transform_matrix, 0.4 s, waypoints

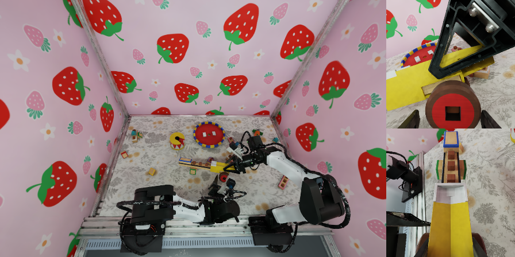R 234 -95 169, -7 89 -45, 83 -20 -52, 38. L 176 -77 144, 93 -30 -23, -35 -90 -24, 63. Camera -114 86 904, 63 -2 -78, -2 -100 2
right matrix: 0.557 0.828 -0.066 0.234 0.403 -0.200 0.893 -0.095 0.726 -0.524 -0.445 0.169; gripper: 0.038
left matrix: 0.136 -0.352 0.926 0.176 -0.308 -0.904 -0.298 -0.077 0.942 -0.245 -0.231 0.144; gripper: 0.063

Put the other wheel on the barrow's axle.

right matrix: 0.536 0.843 -0.043 0.240 0.412 -0.217 0.885 -0.097 0.737 -0.492 -0.464 0.167; gripper: 0.000
left matrix: 0.133 -0.369 0.920 0.133 -0.283 -0.904 -0.322 -0.068 0.950 -0.217 -0.225 0.198
